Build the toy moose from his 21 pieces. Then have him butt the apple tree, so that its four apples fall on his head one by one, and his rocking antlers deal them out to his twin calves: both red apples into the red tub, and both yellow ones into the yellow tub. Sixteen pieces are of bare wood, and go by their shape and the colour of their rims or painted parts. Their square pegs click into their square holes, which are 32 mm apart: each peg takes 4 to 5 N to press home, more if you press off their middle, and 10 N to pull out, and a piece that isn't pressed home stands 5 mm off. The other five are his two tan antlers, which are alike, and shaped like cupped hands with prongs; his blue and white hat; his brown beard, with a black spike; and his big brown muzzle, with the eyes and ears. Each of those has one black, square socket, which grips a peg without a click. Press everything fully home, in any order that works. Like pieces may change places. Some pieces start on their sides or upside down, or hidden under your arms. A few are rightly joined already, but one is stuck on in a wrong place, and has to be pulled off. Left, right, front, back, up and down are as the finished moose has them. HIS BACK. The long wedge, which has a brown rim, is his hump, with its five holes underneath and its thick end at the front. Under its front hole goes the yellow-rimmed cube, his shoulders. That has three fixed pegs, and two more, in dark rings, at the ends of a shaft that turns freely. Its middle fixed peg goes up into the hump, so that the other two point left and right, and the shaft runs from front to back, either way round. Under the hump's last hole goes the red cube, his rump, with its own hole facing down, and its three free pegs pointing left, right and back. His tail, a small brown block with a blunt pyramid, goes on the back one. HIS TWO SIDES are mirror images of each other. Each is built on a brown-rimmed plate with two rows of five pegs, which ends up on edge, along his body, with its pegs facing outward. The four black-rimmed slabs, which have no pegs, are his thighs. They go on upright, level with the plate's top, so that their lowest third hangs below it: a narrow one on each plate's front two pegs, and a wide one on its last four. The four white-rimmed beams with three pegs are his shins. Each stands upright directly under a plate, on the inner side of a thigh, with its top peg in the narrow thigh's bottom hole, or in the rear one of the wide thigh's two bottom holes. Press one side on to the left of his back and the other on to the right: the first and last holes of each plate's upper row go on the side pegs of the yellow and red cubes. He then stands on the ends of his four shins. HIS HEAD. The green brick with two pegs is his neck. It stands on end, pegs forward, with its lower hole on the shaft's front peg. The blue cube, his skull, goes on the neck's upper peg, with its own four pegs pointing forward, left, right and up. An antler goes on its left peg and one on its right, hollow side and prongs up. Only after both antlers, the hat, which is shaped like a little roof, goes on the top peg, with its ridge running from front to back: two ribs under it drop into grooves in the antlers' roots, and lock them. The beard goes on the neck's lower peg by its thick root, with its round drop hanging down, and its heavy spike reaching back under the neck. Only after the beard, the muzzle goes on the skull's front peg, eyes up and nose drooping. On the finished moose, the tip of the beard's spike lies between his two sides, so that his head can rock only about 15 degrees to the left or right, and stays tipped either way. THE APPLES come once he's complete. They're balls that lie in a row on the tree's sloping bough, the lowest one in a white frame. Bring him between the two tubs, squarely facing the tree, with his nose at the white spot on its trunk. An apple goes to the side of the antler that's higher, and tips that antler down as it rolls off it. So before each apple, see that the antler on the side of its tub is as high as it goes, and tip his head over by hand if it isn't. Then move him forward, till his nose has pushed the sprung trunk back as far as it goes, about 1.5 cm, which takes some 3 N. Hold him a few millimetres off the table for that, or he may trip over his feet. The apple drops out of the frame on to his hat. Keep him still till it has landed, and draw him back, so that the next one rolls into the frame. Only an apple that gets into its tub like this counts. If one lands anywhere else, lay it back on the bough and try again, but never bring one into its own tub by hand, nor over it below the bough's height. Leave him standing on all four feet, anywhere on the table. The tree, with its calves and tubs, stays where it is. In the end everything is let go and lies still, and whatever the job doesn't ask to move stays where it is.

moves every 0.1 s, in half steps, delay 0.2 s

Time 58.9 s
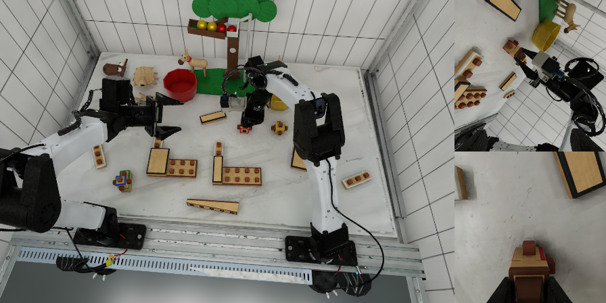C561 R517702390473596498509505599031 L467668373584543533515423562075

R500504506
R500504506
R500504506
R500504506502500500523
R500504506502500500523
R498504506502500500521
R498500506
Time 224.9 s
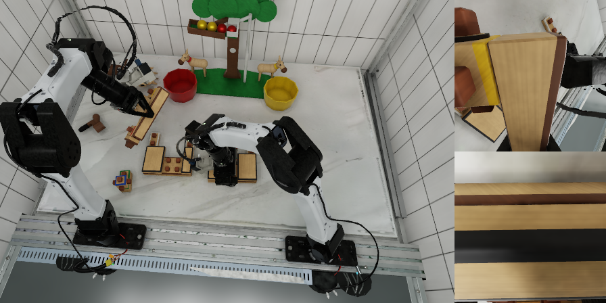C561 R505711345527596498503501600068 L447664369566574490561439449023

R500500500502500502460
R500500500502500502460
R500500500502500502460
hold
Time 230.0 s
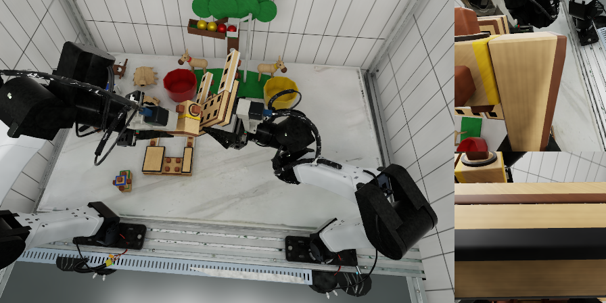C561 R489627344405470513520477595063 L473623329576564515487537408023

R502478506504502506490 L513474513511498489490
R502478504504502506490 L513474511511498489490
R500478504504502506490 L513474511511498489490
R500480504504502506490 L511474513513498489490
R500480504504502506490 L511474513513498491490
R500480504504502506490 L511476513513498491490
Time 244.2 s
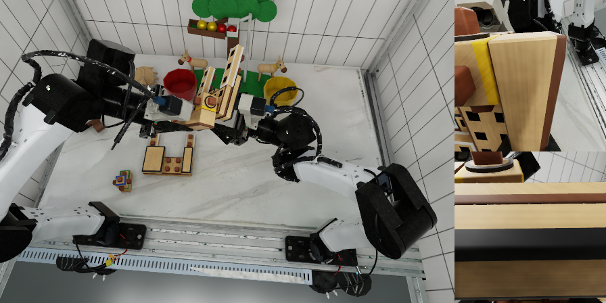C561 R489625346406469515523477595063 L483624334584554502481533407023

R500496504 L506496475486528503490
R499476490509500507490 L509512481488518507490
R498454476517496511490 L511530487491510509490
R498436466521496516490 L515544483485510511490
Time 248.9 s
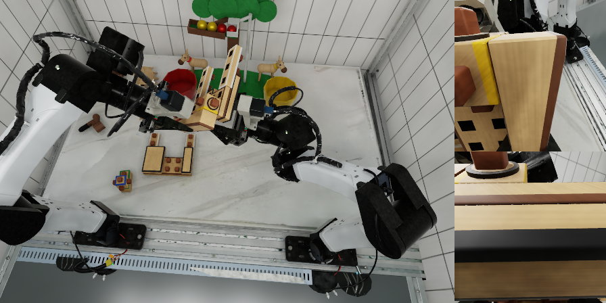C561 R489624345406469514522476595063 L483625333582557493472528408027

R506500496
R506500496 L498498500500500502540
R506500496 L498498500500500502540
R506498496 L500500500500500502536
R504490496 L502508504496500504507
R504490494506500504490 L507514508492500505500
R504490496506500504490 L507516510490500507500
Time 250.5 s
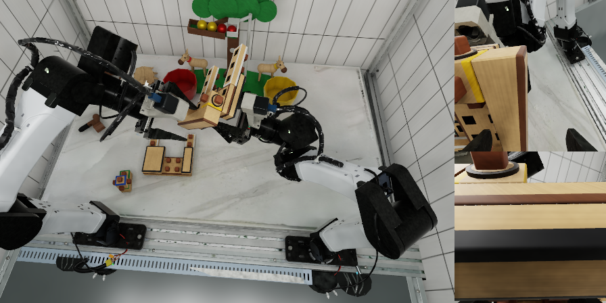C561 R494625349407469520527477593063 L482622332583555495472533410067

R594456585506538502490 L452490506486502505500
R600450579506538502490 L467530510477502518500
R601446571506536502490 L482572521470498528500
R594448557506532500490 L494620532463492543507
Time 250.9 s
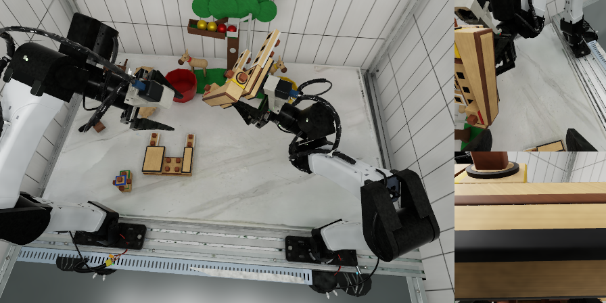C561 R510622364414469540547477585063 L474618337582557500476535409067

R586454548504528500490 L497652546462484555507
R562462532504520500490 L492674549465480565508
R544468521504514500490 L490680551469476570505
R521472511504508500490 L481680547475474574508
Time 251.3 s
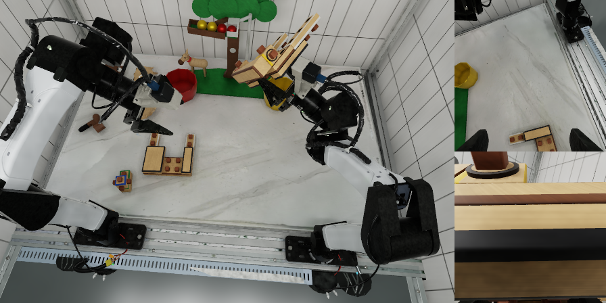C561 R526618373423469555562477575063 L474635341569572493474516405076

R506474504 L475678544481472576505
R500472498506500500490 L463678537486472579507
R498470498508500499490 L454678531492472583505
R498470498508500499490 L444676524498474586500
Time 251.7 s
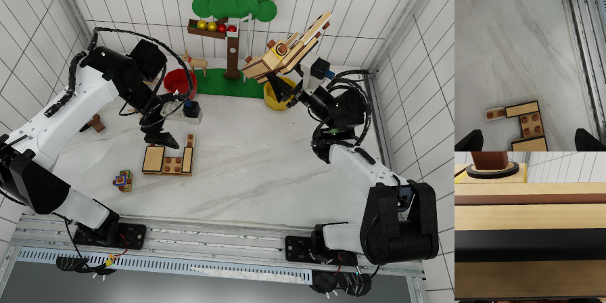C561 R529618375424470558565478573063 L472660347542590490480499402085

R498470496508500499490 L435672519504474588500
R498470496508500499490 L429654515510478585500
R498470496510500499490 L425636514514480581500
R498470496510500499490 L433602511515484567500
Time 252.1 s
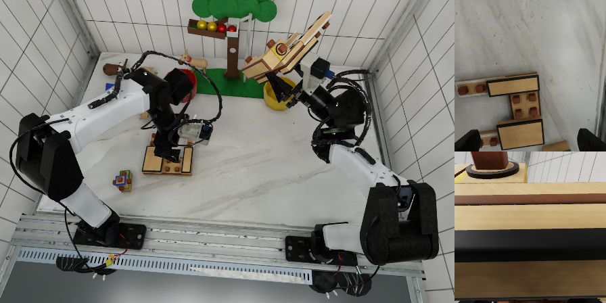C561 R529618375424470558565479573063 L465684348506600492490493401088

R498470496510500499490 L440578506514488555500
R498470496510500499490 L456550503511492539500
R498470496510500499490 L468532498506494528500
R498470496510500499490 L473524494500496522500
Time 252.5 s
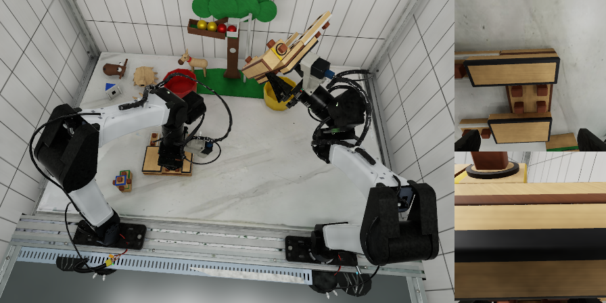C561 R529618375424470558565478573063 L458696351483598500496500400088

R498474496508500499490 L477522488495496518500
R500484498 L477522484493496519500
R500494498 L477522484493496517500
L479522484493498517500
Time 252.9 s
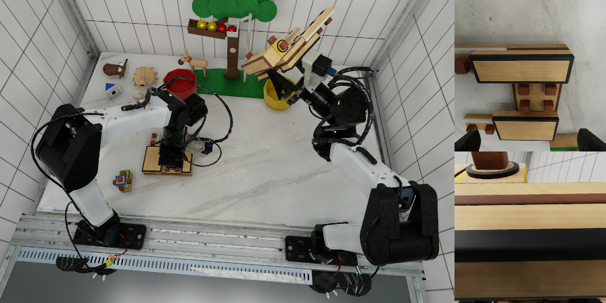C561 R529615375424468557565476572063 L458696352481598503497503400088

L479524482491498517500
L477524482491498517500
L477522482491498517500
L477522482491498517500
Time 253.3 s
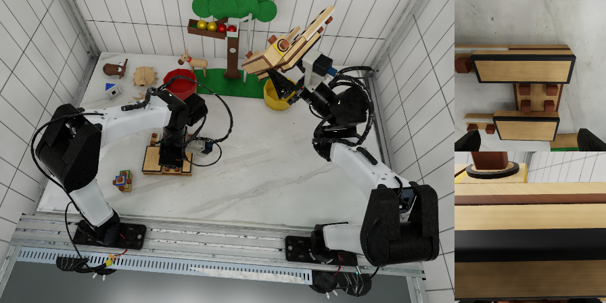C561 R529615375424468557565476572063 L458696352481598504497503400088

L477522482491498517500
L477522482491498517500
L477522482491498517500
L479520482491498517500
L485514485493498513500
L491504489497498508500
L493500492
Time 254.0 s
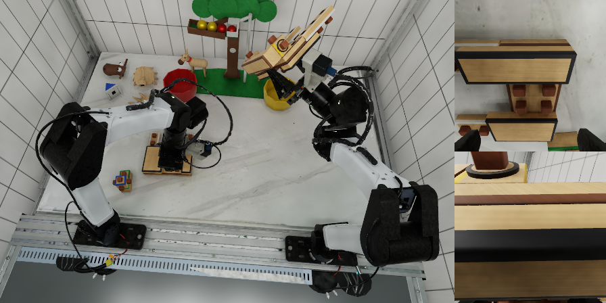C561 R529615375424468557565476572063 L456699351476597501498500400088

L496500494
L496500494
L496500494
L496500494
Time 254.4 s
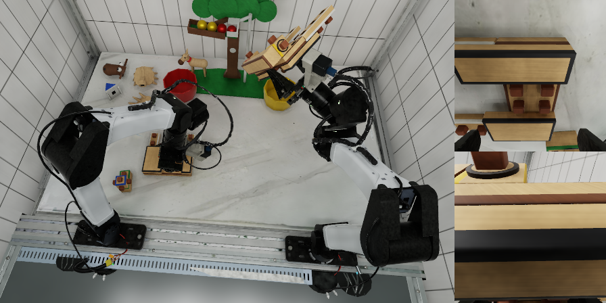C561 R529614375424468557565476572063 L456699351475597501499500400088

L496500494
L496500494
L496500494
L498500496
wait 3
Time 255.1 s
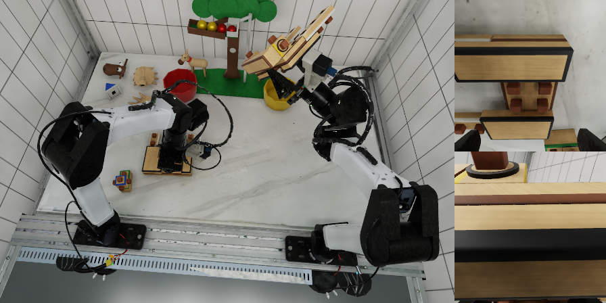C561 R529614375424468557565476572063 L455699350474596500499499400088

L494520500
L488538503500502500500
L490536503
L495536508
L499532516504504496500
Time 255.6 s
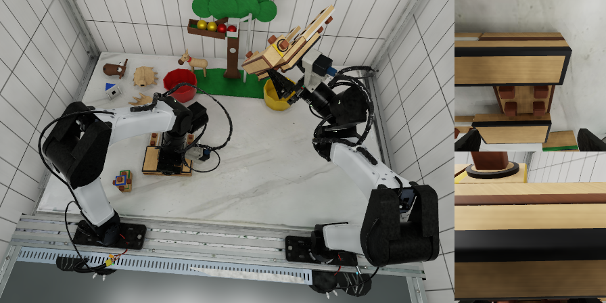C561 R529614375424468557565476572063 L453703348471596498498497400088

L497528516504504496500
L495528514
L497524514504502496500
L497522514504502496500
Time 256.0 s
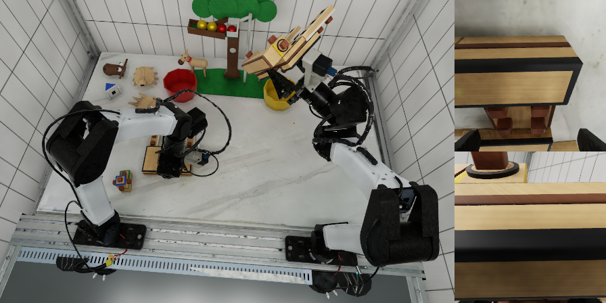C561 R529614375424468557565476572063 L452707348472596498498497400088

L499516514
L499514514
L499516512
L495520510
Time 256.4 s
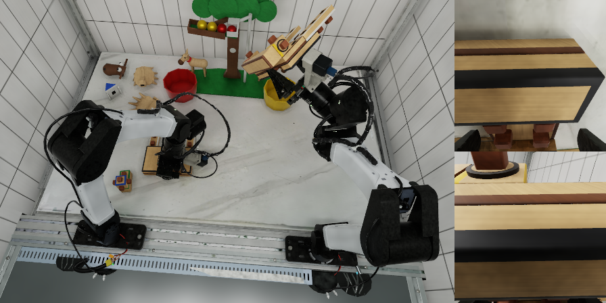C561 R529614375424468557565476572063 L452710349472596499498498400088

L495518508
L497512510
L501506512
L501502510
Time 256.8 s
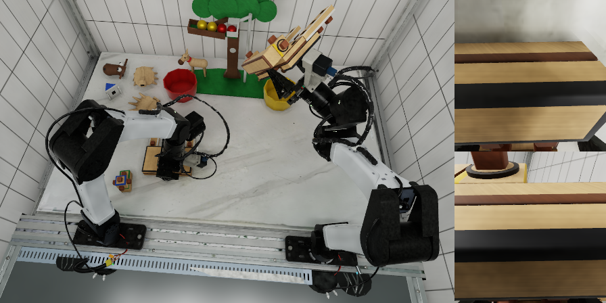C561 R529614375424468557565476572063 L451712349472596499498498400088

L499502510
L501502508
L500502506502500498500
L500502506
L500502506
L500502506
L500502506
L500502506
L500500504
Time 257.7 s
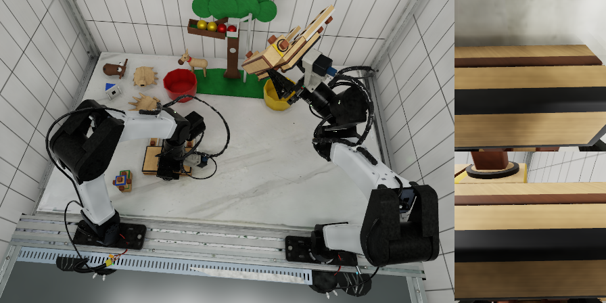C561 R529614375424468557565476572063 L452712349473596500497499400088

L498500504
hold
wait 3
L500500502500500500460
L500500500500500500460
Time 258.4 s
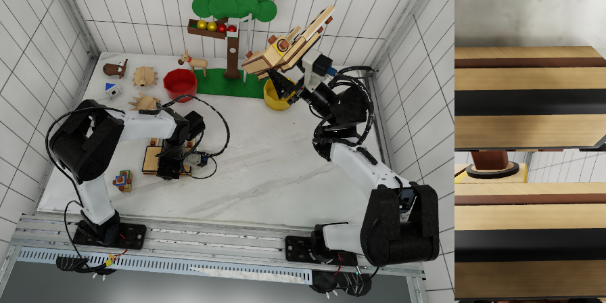C561 R529614375424468557565476572063 L452712350473596500498499400078

L500500500500500500460
L502500498500500500460
L502500498500500498460
L502500498500500500460
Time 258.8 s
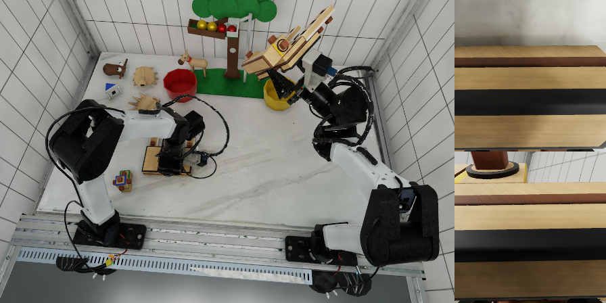C561 R529614375424468557565476572063 L452712350473596500498500400063

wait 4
L500474500
L500448500
L504416504499500492490
L509386509501500484490
L519360517503502460490
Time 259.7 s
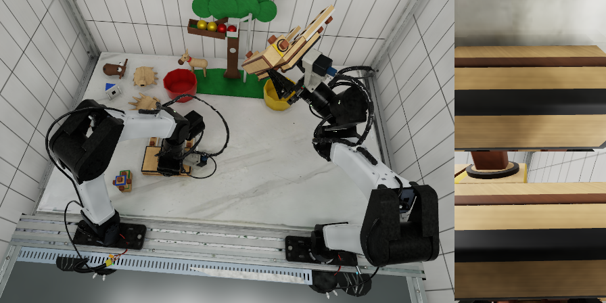C561 R529614375424468557565476572063 L451708350473596499498498400063

L523350516500506442490
L520344505501512432490
L526342496505520427490
L529340486511526427490
